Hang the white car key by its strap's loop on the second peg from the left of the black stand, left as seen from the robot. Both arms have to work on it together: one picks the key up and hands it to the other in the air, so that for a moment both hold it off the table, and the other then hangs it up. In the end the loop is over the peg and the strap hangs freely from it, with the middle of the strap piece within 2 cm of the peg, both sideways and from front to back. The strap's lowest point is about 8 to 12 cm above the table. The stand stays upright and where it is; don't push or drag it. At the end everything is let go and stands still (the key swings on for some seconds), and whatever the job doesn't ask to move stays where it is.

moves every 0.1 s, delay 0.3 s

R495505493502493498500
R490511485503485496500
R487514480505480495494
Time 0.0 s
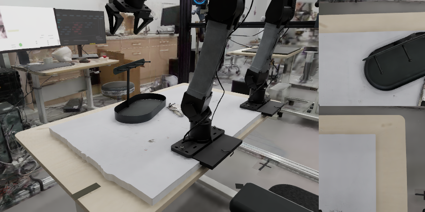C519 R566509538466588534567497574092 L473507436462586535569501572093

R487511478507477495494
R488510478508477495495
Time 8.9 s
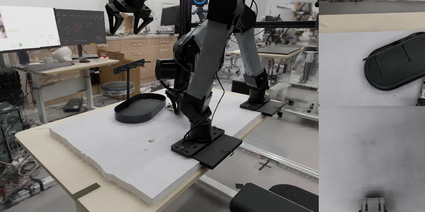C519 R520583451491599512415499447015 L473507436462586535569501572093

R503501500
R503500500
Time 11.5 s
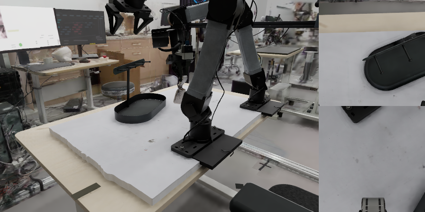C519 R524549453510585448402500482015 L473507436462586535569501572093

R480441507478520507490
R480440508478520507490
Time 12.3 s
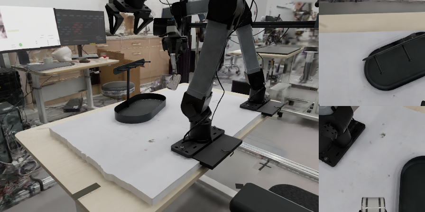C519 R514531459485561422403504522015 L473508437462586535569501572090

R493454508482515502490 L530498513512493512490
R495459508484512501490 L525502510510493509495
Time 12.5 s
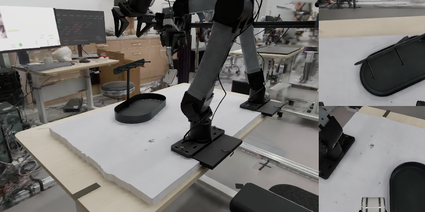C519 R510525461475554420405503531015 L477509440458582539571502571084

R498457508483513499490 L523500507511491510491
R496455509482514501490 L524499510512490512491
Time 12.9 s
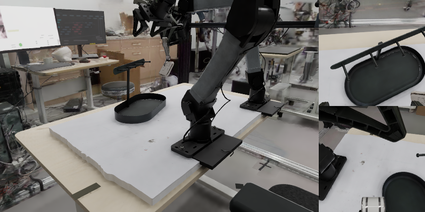C519 R507517462464544418410508544015 L488509447449571549571503570072

R499456509482513498490 L518496507514487514491
R500461509484511498490 L514496504512488512495
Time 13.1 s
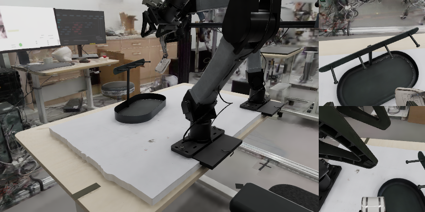C519 R504514464457538418413509549015 L494510450446565554572503569066

R507470506488507496490 L512494503514486513491
R507477504492503497490 L513492505515487513491
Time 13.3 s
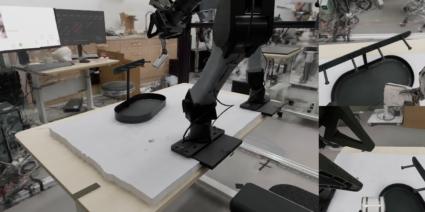C519 R503511464454534418416512552015 L497510452443561555571503570062

R506480503496502501490 L515493506514489513495
R505480504498501504490 L504491501512489510500
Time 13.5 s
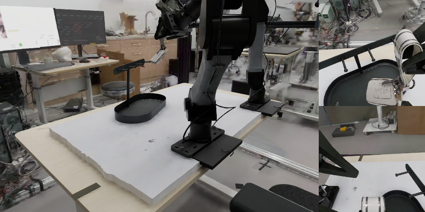C519 R502506466448528419420518558015 L503511455438553558570505571055

R506480504499500506490 L503493501510490509491
R506479504500500507490 L505494502509492508491
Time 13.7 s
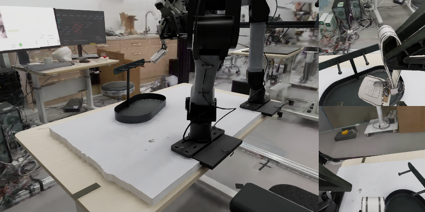C519 R502506466448527419422524558015 L507511457434545560568504573049

R505481503500500507490 L508495503508494507495
R503486501500500505490 L507496503507495506500
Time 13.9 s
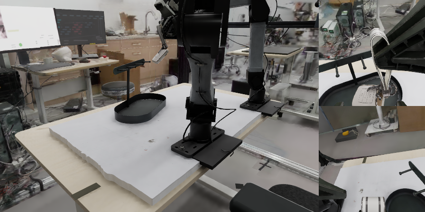C519 R502506466448527419423526558015 L509511458430540560566504575049

R502493500 L506496502507496505500
L505496502506496505500
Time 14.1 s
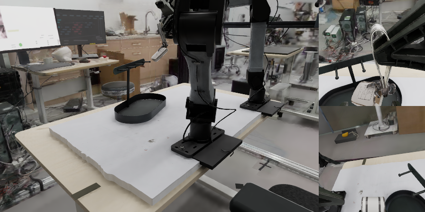C519 R503504466447526419423525559015 L510510459427535559564503577040

L505496501506497505500
L506497502506497505500
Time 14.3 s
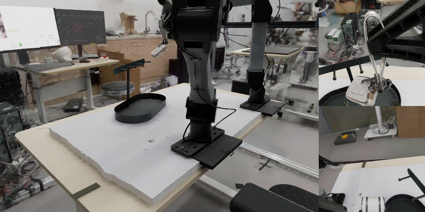C519 R504501466446524419422522558015 L512511460425531559563504578040

L505497502505497505500
L503497501504497504500
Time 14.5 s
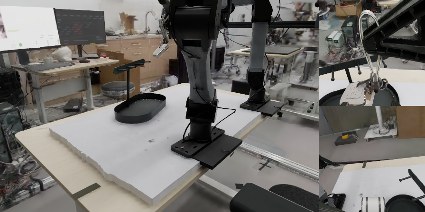C519 R504501466446524419422522558015 L513510461424529559562504578040

L501497499503498503500
L500497498502499502500
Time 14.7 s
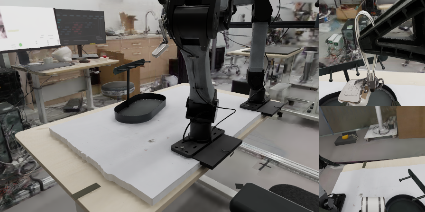C519 R504501466446524419422522558015 L514510462423526559562503579040

L500497499
L501497499
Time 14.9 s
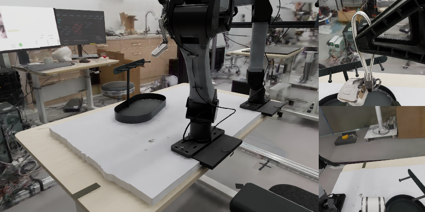C519 R504501466446523419422522558015 L515510462422524558561503579040

L501497498
L500498498
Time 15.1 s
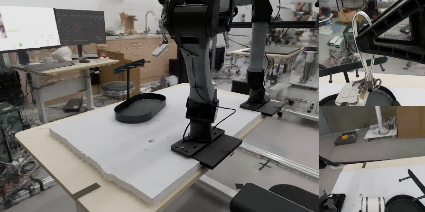C519 R504501466446523419422522558015 L515510462422524558560503580040

L500498499
hold
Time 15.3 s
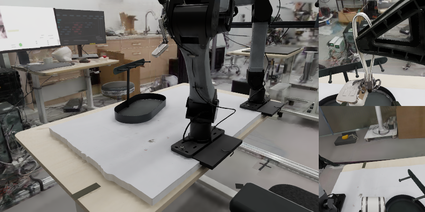C519 R504501466446523419422522558015 L515510462422523558560503580040

hold
hold
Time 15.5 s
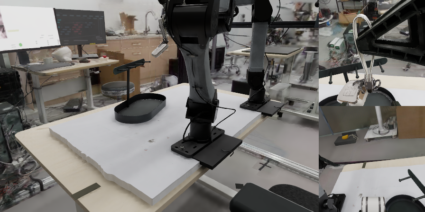C519 R504501467446523419422522558015 L515510462422523558560503580040

hold
hold
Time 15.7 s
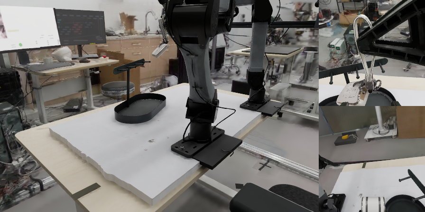C519 R504501467446523419422522558015 L515510462422522558560503580040

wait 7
L491499505501499498500
L484499508502499497500
L482502507
L484509506493502501500
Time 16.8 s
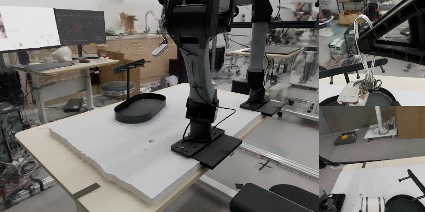C519 R504501467446524419422522558015 L515509462422522558560501580040

L487511509492503501500
L488511509492503501500
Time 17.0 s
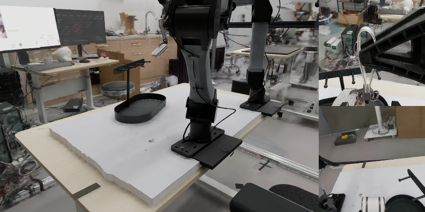C519 R504501467446524419422521558015 L512507464421520558558493581040

L492510508493503501500
L493510507494503501500
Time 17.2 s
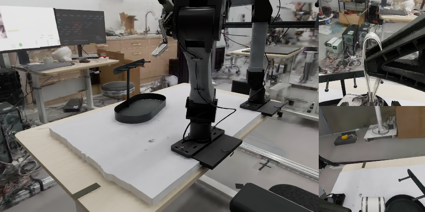C519 R504501467446524419422521559015 L510507464421521558558493582040

L493510507495503501500
L492510507495502501500
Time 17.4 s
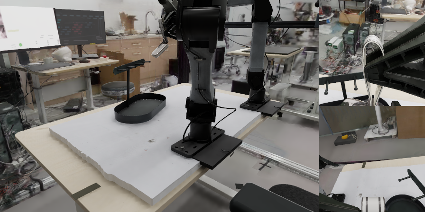C519 R504501467446524419422521559015 L508508465421522557558495582040

L492510507495502501500
L493510506495502501500
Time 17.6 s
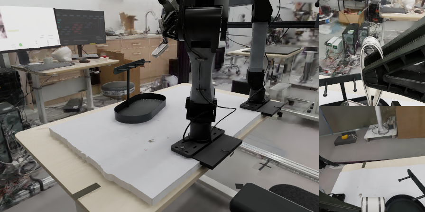C519 R504501467446524419422521559015 L507508466421522558558495581040

L495510505495502501500
L497509504495502500500
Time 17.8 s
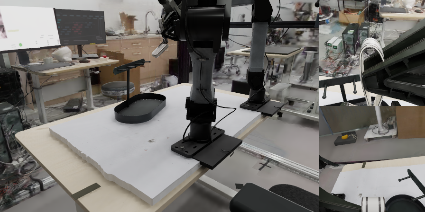C519 R504501467446524419422521559015 L506508467421522558558495581040

L498508504496502500500
L498508503497502500500
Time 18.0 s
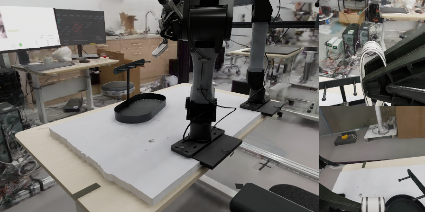C519 R504501467446524419422521559015 L505508467421522558558496581040

L498508503497501500500
L498507503497501500500
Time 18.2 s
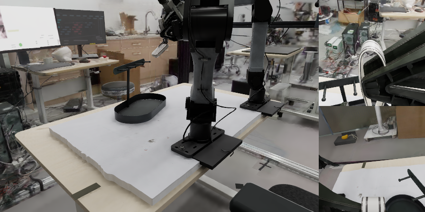C519 R504501467446524419422521559015 L505509468422522558559496581040

L499506502497501500500
L499505502
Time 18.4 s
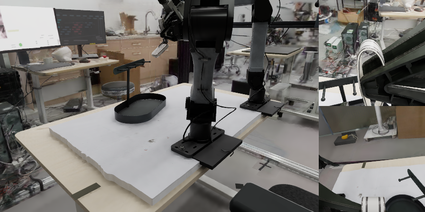C519 R504501467446524419422521559015 L505509468422523558559496581040

L500504501
L500502501
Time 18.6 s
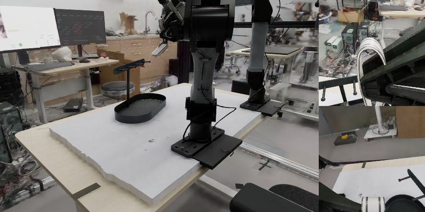C519 R504501467446524419422521559015 L505510468422523558559497581040

hold
hold
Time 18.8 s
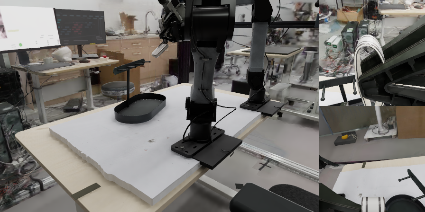C519 R504501467446524419422521559015 L504510468422524558560498580040

L500499500500500500460
L500499500500500500460
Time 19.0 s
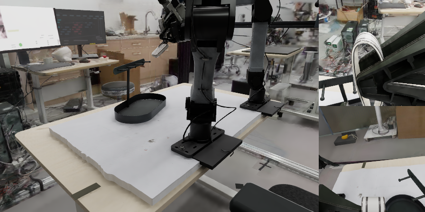C519 R504501467446524419422521559015 L504511468423525558560499580040

L500499500500500500485
L499499499501499500490
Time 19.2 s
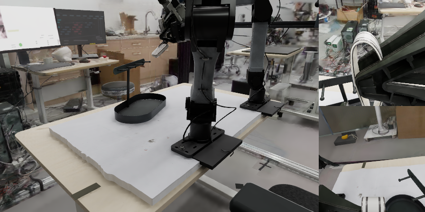C519 R504501467446524419422521559015 L505511468423525558560499580027

L499499499501499500490
L499499499501499500490
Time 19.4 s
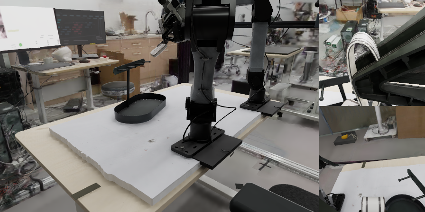C519 R503501466446524419422521559015 L505511469423525559560499580011

hold
hold
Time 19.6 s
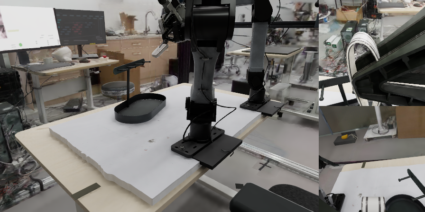C519 R503501466446524419422521559015 L505511469423525559560499580011

hold
hold
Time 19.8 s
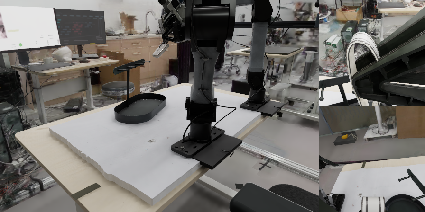C519 R503501466446524419422521559015 L505511469423525559560499580011

hold
hold
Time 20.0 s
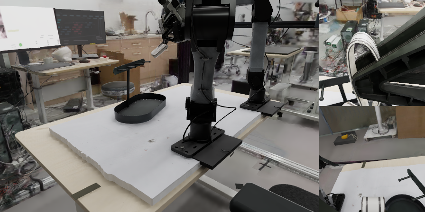C519 R503501466446524419422521559015 L505511469423525559560499580011

hold
hold
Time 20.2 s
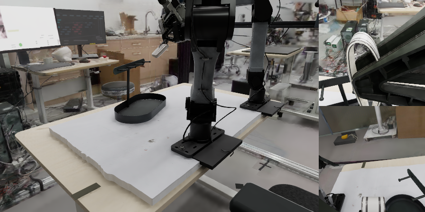C519 R503501466446524419422521559015 L505511469423525559560499580011

hold
hold
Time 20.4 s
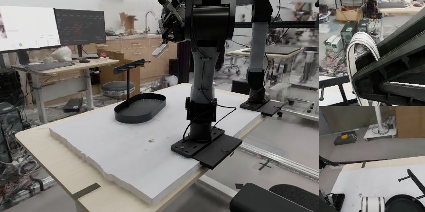C519 R503501467446524419422521559015 L505511469423525559560499580011

hold
hold
